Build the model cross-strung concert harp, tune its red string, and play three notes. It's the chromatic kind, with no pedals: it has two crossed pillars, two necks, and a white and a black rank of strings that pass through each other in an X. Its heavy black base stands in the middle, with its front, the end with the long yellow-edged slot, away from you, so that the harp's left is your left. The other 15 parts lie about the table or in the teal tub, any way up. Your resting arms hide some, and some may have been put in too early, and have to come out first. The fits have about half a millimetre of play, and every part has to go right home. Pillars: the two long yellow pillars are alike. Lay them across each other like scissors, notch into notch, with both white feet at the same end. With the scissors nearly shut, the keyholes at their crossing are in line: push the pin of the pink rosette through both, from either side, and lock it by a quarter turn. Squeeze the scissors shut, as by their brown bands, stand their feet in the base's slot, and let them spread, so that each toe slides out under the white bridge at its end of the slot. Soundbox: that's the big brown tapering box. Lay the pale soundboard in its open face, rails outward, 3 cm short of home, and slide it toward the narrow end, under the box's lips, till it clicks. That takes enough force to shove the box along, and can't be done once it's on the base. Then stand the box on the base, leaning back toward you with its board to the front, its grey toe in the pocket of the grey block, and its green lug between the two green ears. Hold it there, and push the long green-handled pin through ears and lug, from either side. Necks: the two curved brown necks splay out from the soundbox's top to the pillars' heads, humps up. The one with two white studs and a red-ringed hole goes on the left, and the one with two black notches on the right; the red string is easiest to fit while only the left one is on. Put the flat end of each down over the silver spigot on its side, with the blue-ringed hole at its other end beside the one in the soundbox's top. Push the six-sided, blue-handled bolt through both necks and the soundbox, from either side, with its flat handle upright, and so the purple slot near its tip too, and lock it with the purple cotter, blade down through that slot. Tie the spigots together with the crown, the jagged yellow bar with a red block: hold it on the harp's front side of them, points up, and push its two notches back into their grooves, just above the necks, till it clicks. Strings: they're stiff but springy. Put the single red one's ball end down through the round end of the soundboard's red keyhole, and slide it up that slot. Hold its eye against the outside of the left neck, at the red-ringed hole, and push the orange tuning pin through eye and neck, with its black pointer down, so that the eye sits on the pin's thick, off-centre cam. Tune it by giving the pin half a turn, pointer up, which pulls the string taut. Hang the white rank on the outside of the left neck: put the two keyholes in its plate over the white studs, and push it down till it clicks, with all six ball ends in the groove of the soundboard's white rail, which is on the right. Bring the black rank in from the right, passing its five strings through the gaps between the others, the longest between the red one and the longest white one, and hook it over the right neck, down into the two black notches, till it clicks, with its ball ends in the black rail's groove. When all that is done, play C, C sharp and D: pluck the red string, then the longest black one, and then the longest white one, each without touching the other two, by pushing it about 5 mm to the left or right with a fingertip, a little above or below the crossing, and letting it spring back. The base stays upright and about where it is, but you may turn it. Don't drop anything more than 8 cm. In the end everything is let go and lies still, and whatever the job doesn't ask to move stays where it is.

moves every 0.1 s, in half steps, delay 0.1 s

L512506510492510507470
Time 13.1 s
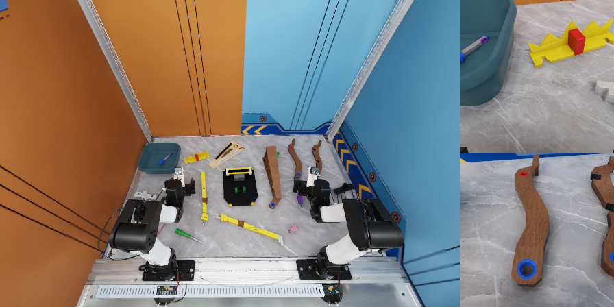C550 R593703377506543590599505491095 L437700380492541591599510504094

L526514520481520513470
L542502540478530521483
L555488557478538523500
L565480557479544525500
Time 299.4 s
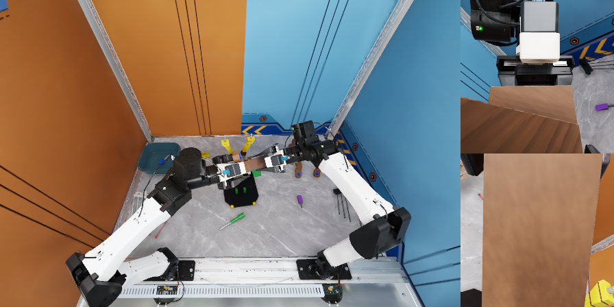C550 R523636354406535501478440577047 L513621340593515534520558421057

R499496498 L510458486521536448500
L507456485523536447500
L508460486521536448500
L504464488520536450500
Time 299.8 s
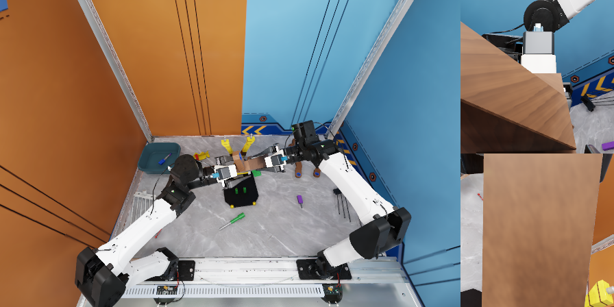C550 R523635354406535501478440577047 L514619339598491519521560422057

L500466487520534450500
L495468485516524462500
L490472484512514474500
L489476487507506485500
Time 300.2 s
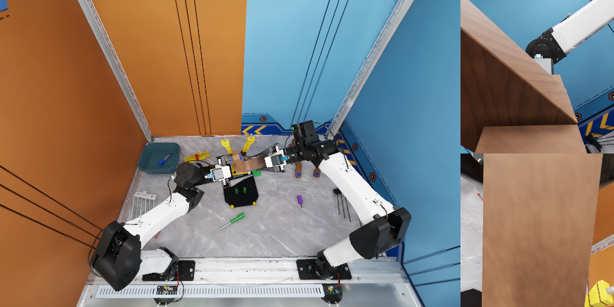C550 R523635354406535501478440577047 L515617338596471502521562424057

L493490498501502491500
L497504510494500496500
L501512515489498500500
L502516516490498502500
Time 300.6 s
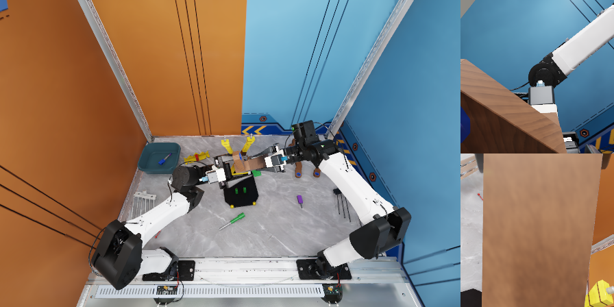C550 R523635354406535501478440577047 L514612335594465497522565427057

L504518516490498502500
L503512514492498501500
L502506510
L500498506
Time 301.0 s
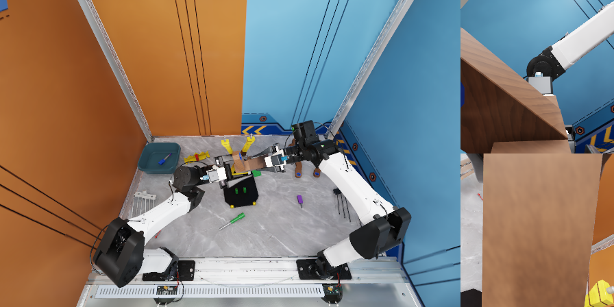C550 R523635354406535501478440577047 L514615337594466499521562425057

L499496504
L499496503
hold
hold
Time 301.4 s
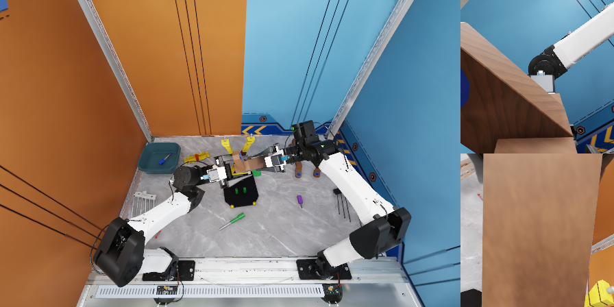C550 R523635354406535501478440577047 L514615337594466500522562424057

hold
hold
L500498500500500500460
L502498499500500500460
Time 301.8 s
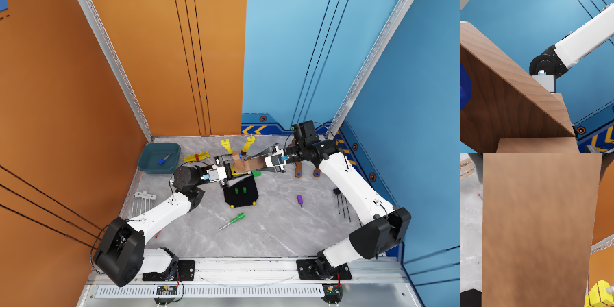C550 R523635354406535501478440577047 L514615337594465500523561424049

L500500500500500500460
L500498500503498501468
L500500500503498501468
L500500500503498501468
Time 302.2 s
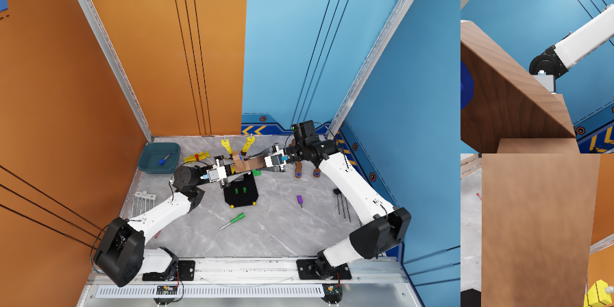C550 R523635354406535501479439577046 L514615337594465500522561424033

hold
hold
hold
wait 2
R501502497497500499524
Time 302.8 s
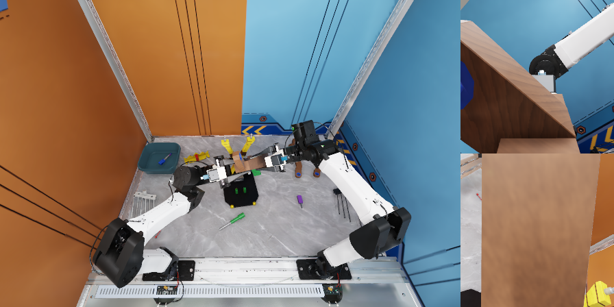C550 R523635354406534501478439576046 L514614337594466500523561424033

R501502497497500499524
R501502497496500499521
R501506504 L496490495505502496490
R502508506 L495482491508502493490
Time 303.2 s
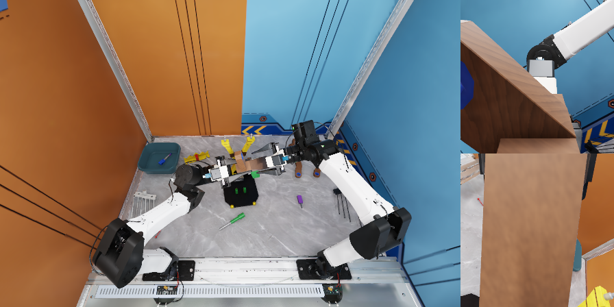C550 R522634353405533499478439576069 L515617338595469502521559422033

R502508506 L494482489508502493490
R502508506 L495480487508502493490
R500508506 L496482489508502493490
R500508506 L497486491507502495490
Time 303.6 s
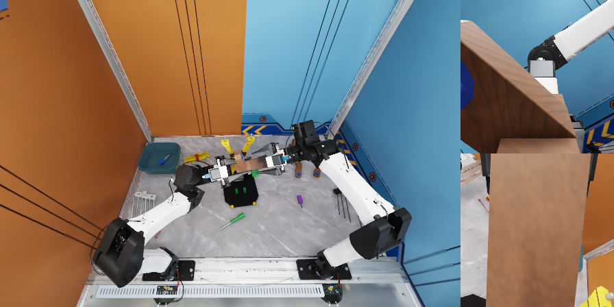C550 R522634353406533499478440577069 L515616338595468501522560423033

R500508506 L497490492
R501506508 L499496496
R500506506
R499504504
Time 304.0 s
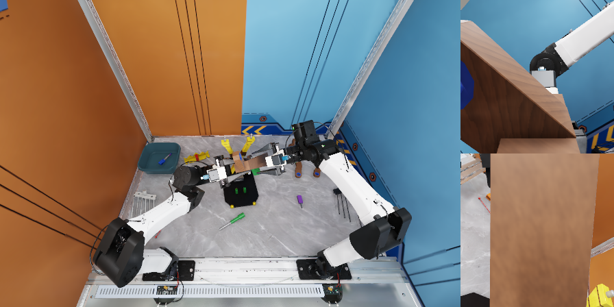C550 R523634353406534500478440577069 L514615337594466500523562425033

R499504503
R499504503
hold
hold
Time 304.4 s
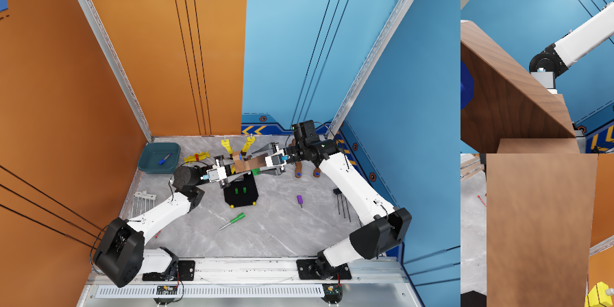C550 R523635353406534500478440577069 L514615337594466500523562425033

hold
hold
R518498496500498500500
R536494489497496499500
R548488487497494499500
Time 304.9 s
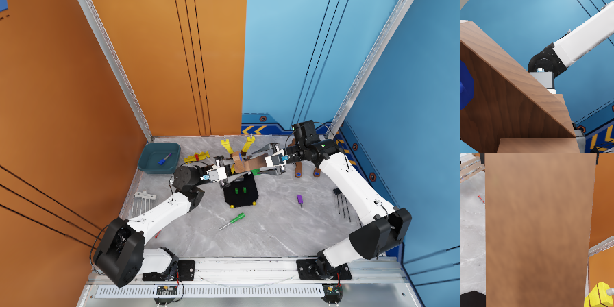C550 R523635353406535500478440577069 L514615337594466500522562425033

R553484487498494501500
R550486486497492503500 L490508502497500503490
R546488487498492505500 L477518502494500506490
R551498507500500506500 L462528501491498510490
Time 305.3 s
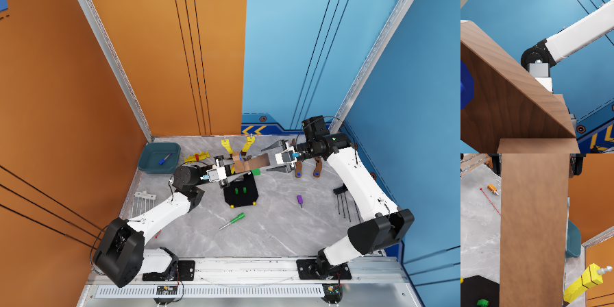C550 R532632355407537503478440577069 L514615338594466500522562425033

R558508524502508510500 L450538497489498510490
R544510520502508510500 L460534489491500510490
R544528520499510509500 L462534488491500510490
R544540520499512509500 L460536489490498508490
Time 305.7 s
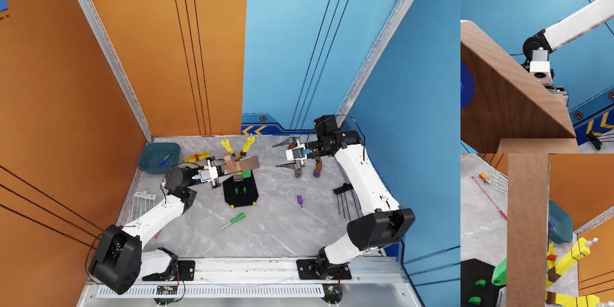C550 R541633359407536509484439578069 L507619339595470504522560423033

R554546525500518511500 L452542490488496509490
R539524513503512509500 L466534493490498508490
R539514507508514510500 L471532489490498508490
R543516506508516510500 L470536488490498508490
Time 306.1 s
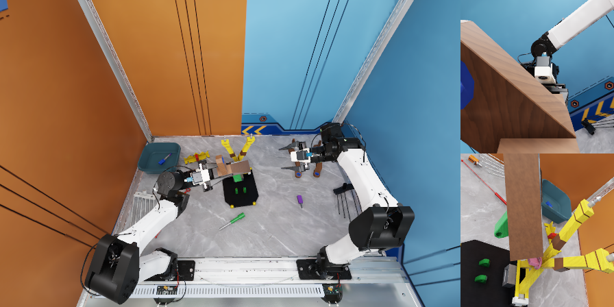C550 R550643364409537518493443582069 L500623339596474508522558422033

R557534505504520511500 L462546488486496509490
R543522506504514511500 L470540494488496507490
R530532502499510509500 L470540507488492507490
R521542494494508506500 L464542517488484507490
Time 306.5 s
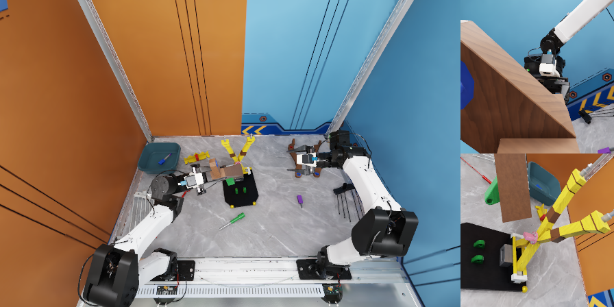C550 R558649367411536528503443582069 L494627338597477512523557421033

R526562489488512507500 L453548528488476507490
R522548490489510506500 L463542522489482504490
R497546486488500502500 L474534535495480504490
R470546483484490497500 L479526552498476505490
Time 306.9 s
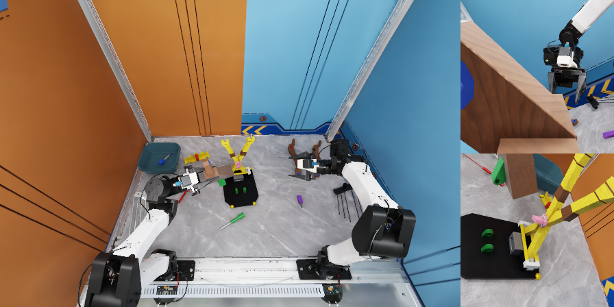C550 R562659366412537530508449586069 L488630342595480523530554422033

R458562479477486496500 L477524566499472504490
R446582475469482492500 L476518581501468504490
R447590470464480490500 L480508584503468503490
R450580469467482491500 L483500576508470504490
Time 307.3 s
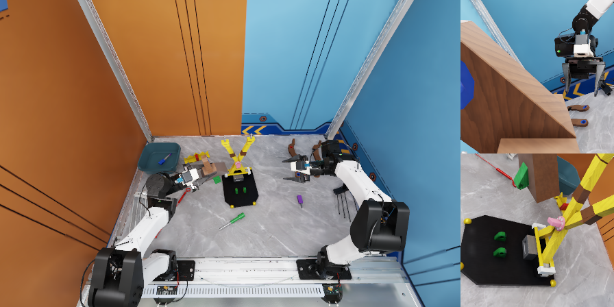C550 R555665365411541521501456590069 L485634350593483533536554424033

R452578462468480488500 L484498568508474504490
R453574458472478487500 L484500561508476505490
R456568456474480486500 L486500554506478506490
R456568454473478484500 L487498545506482504490
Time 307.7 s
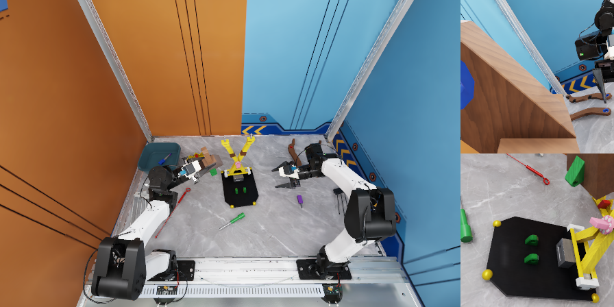C550 R547677361412548505489470595069 L483634359589484542543557430033

R455568453475476484500 L490498538506484504490
R460562455477476485500 L492498531505488502490
R460562455479474484500 L493498522503490503490
R463558456481472483500 L495496515505494502490
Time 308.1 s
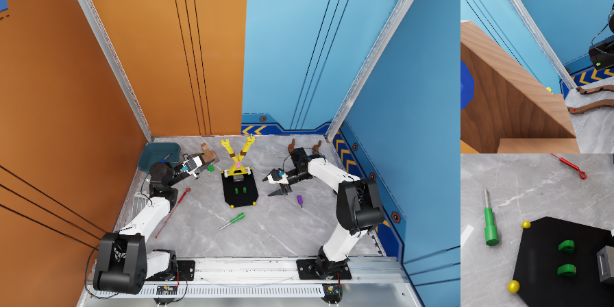C550 R539687356416554489476482595069 L482635364587485547546558433033

R465554457484474485500 L497494510505496502490
R472550459484476487500 L496494508504496501490
R479542461487478488500 L498494505504496501490
R484534468490480491500 L498494505504496501490
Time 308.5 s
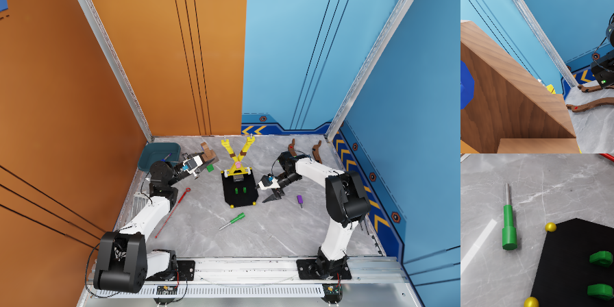C550 R532695351423558475463491592069 L482635365587486548547558433033

R486528469491484493500 L498494505
R493522470491486493500 L499496503
R496518472490488495500
R495518474490490495500
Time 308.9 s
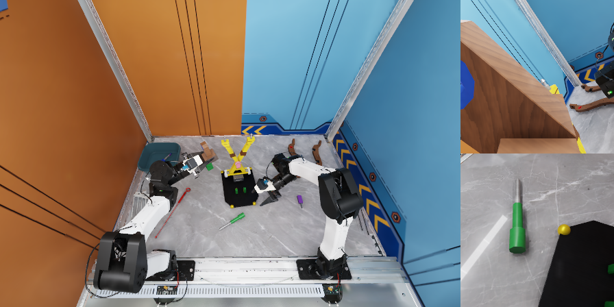C550 R529698349427560469457493590069 L481634365586485549547559435033

R494518472490490495500
R494518472490490495500
R494518472490490495500
R498514477490492495500
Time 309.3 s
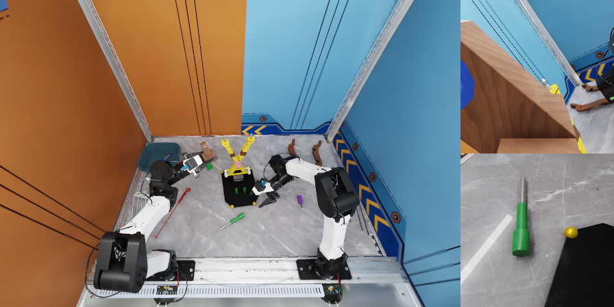C550 R528700348428561466454495588069 L481634366586485549548559435033

R503510478490492497500
R503506480492494496500
R505506479492494496500
R505506479492496496500
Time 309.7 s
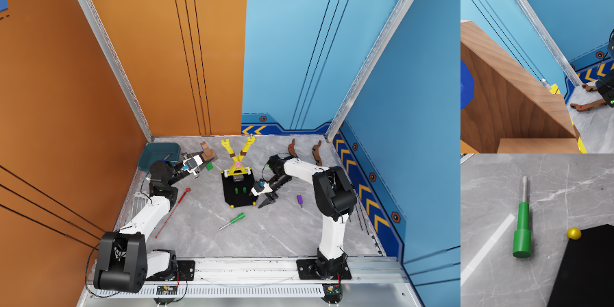C550 R527701348429561464452496588069 L481634366586485549548559435033

R505504479491496499500
R504504482493496498500
R503504486493498498500
R503504490
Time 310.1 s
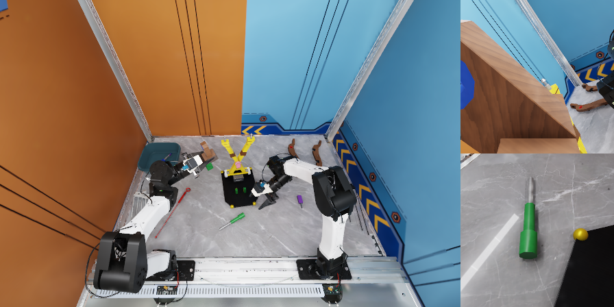C550 R527701346431561462451498587069 L481634366586485549548559435033

R502502495
hold
hold
hold
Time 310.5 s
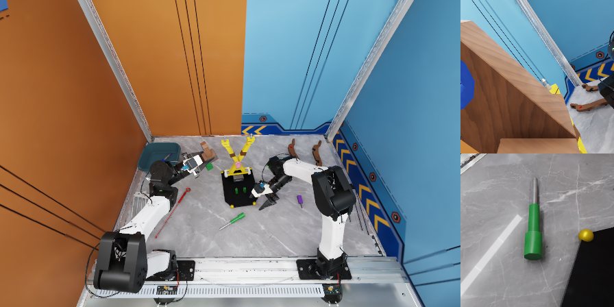C550 R528702345431561461450500587069 L481634366586485549548559435033

hold
R486514490498500501475
R470526481499500503475
R456536473499500503487
R448538479
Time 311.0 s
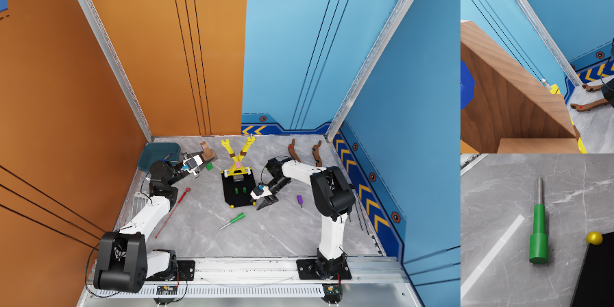C550 R526704342432561459449501586045 L481634366586485549548559435033

R449530489502506506500
R452526496505508507500
R458518502503508508500
R462512505503506509500
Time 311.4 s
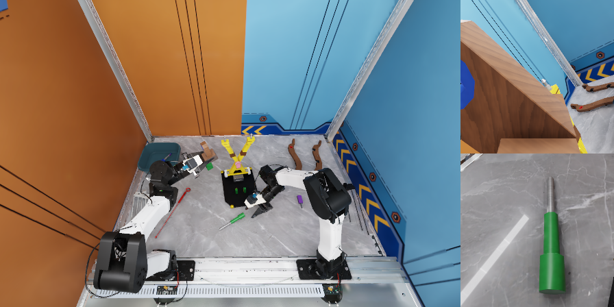C550 R520711337434562458448503585045 L481634366586485549548560435033

R465506509503506509500
R468508505501506508500
R474502505501504508500
R476502504501504508500
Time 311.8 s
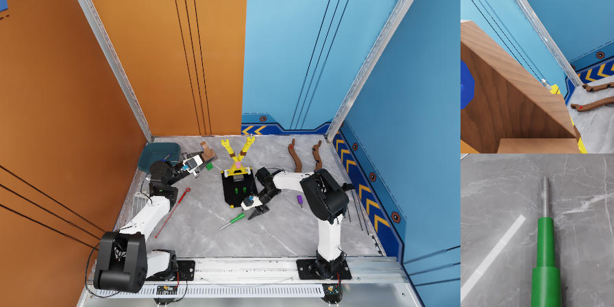C550 R517713336433562459449501586045 L481634366586485549548560435033

R477500502501504508500
R477500500500504506500
R474500499500502506500
R475502501501502508500
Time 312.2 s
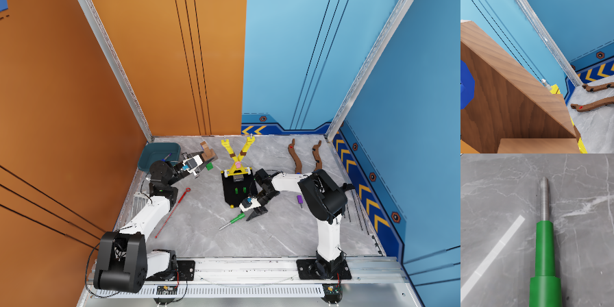C550 R516715336433562460449501586045 L481634366586485549548560435033

R477504502500502506500
R482500504500504506500
R485496505500504506500
R487496505500502506500
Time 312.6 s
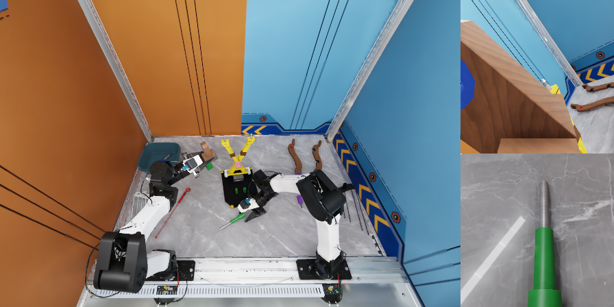C550 R514716335433562459450502586045 L481634366586485549548560435033

R489496504500502506500
R489496506502502506500
R489496506502502506500
R491496503
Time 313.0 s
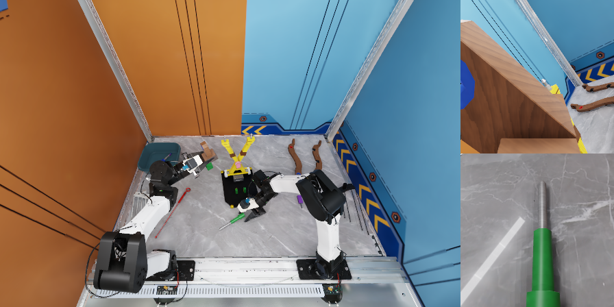C550 R513716335432561460450502587045 L481634366586485549548560435033

R492496503
R496498501
hold
hold
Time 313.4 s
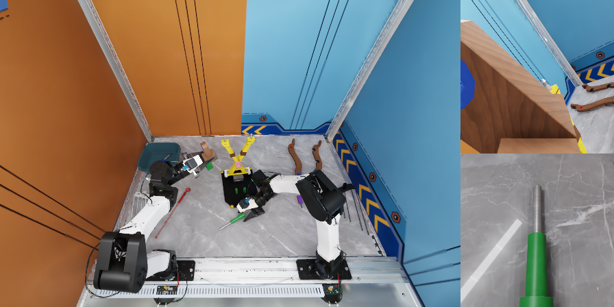C550 R512716335431561461451500587045 L481634366586485549548560435033

hold
R500498500500500500460
R500498500500500500460
R500498500498500501477
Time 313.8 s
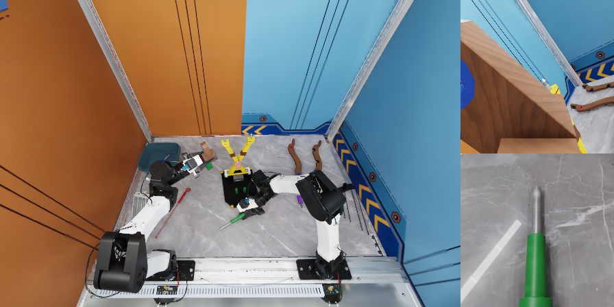C550 R512715335431560461451500587022 L481634366586485549548560435033

R502498499500500500482
R500498500500500500482
R500500500500500500482
hold
R501498502
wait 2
R511482494497498499490
R522462490497496497490
R545450490497494499490
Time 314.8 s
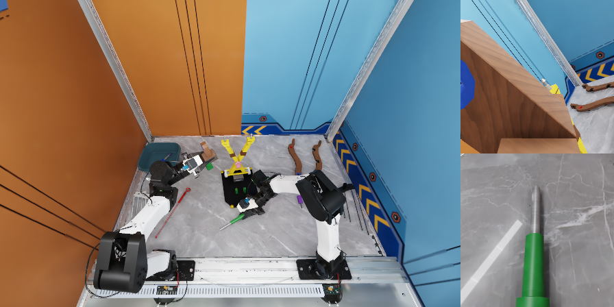C550 R513715335431560459450502587020 L481634366586485549548560435033

R565436498503492501490
R558436507506492504490
R564440511508492505490
R569448509506492504490
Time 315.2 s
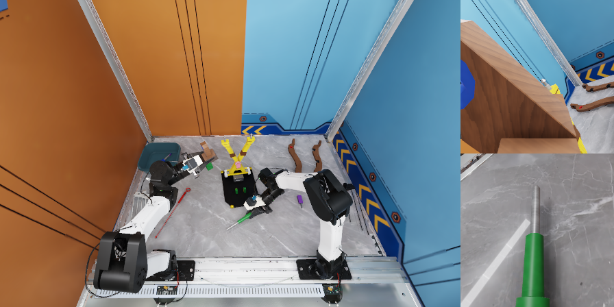C550 R521710335432560457449504586020 L481634366586485549548560435033

R577452506505494502490
R577456530511504500490
R570460545516510498490
R564466553520516497490
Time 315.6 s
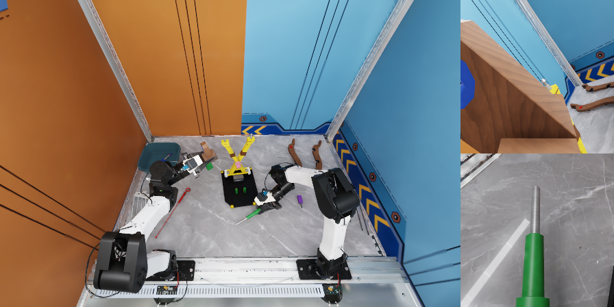C550 R531706338430559459452503588020 L481634366586485549548560435033

R547474559524522496490
R532480559525528493490
R519484557528534494490
R513486559526538495490
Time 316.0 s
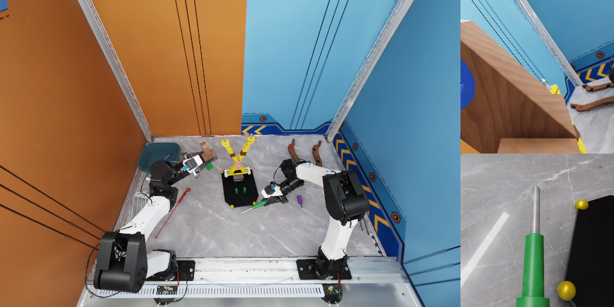C550 R538703347425561474463494593020 L481634366586485549548560435033

R511484566525542497490
R510478575526544501490
R513468576525546504490
R513460576526546508490
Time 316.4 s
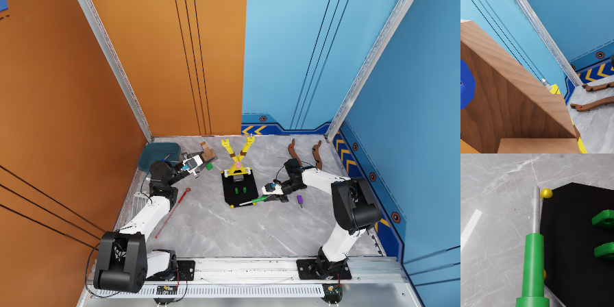C550 R539702352422562492480487597020 L481634366586485549548560435033

R513448576528546511490
R513442576528544513490
R514434574530544517490
R516426573530544519490
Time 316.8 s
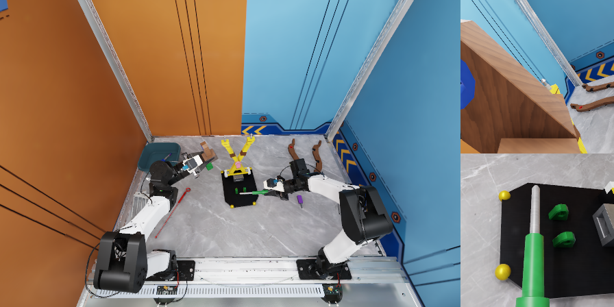C550 R540698358419558512500480598020 L481634366586485549548560435033

R518428568527544522490 L513512476493508505490
R519428570524544525490 L527526452486516509490
R519444563520542525490 L533532428485522512490
R519458559515538522490 L540530411485528512490
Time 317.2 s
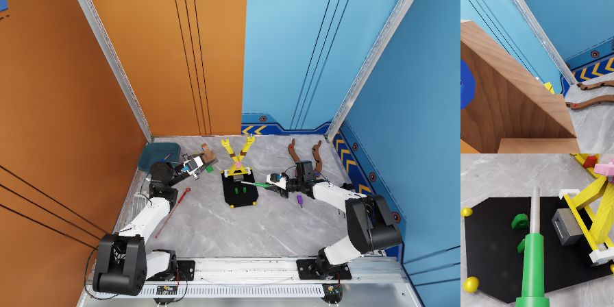C550 R542693363418549529520477595020 L483636363587488547545558432033

R519464553512534521490 L537528410488528513490
R520470550511532519490 L534534411487528511490
R522480547507530519490 L529538411485526512490
R520492544504530518490 L527540411485526512490
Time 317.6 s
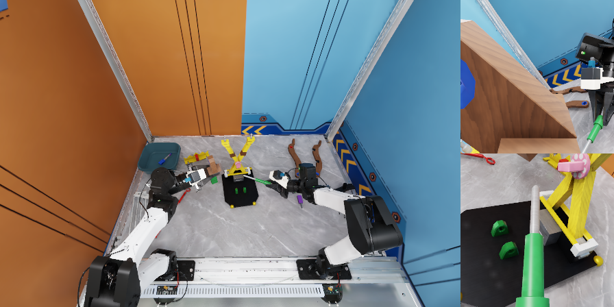C550 R543692366418542539535482592020 L488639349593493536533557425033

R521500541499532522490 L543526420493526511490
R524506538498534524490 L560512431501526508490
R522492537503528520490 L550510456500518506490
R523482539507526519490 L552504496499510504490
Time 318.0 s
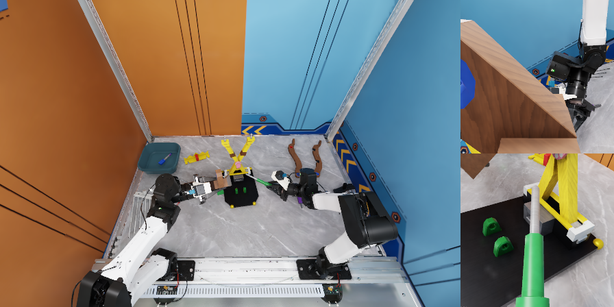C550 R545698366419538544546495589020 L496641336598497521519557420033

R522474537509526520490 L555494529501502504490
R522480532507526519490 L568486546504500501490
R524488525504528522490 L575474543510502498490
R526482525504528522490 L569464537515500495490
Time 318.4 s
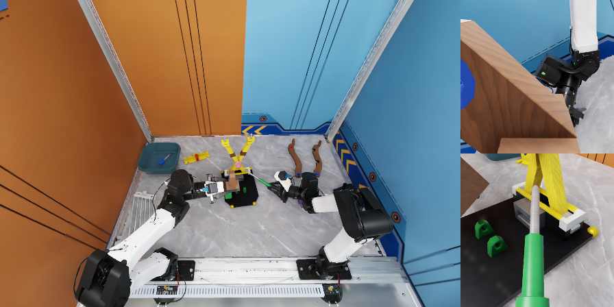C550 R547701367420534549553505584020 L506645339599502516512552415033

R524478525506526521490 L558460530517500494490
R526472525506526521490 L549464523517500494490
R525472523508526521490 L540468517515502495490
R526474518508524521490 L536470512513502495490
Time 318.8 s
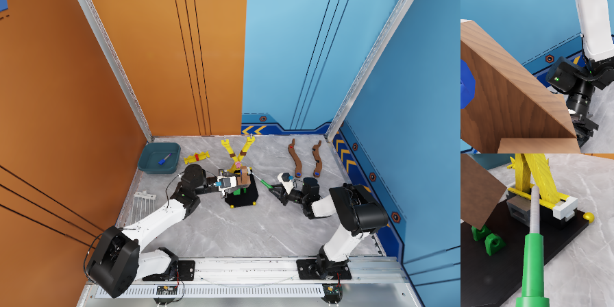C550 R548703365421531553559517579019 L515646343599502514511553416033

R521470522512520515490 L524470508513502495490
R521468522513520512490 L514468503513500495490
R520466520513518512490 L507466502512500493490
R521474516511520513490 L507466502512500493490
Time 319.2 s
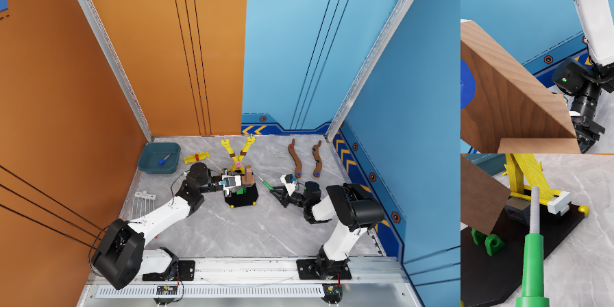C550 R550704364422528556562526574019 L518646344599503513510553416033

R519474518512518509490 L506466500512500493490
R518474519513516506490 L506468500511502494490
R518472521513516506490 L504472501509502497490
R519476518513514506490 L503480501508500497490
